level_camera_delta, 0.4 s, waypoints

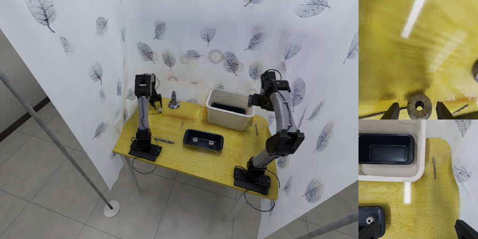R 445 688 738, 14 89 43, 96 -1 -29, 92. L -156 969 1036, 30 92 -25, 95 -26 19, 47. Camera 998, 0 73 68, 100 0 0

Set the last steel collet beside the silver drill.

R500500500 L506506490496499500499
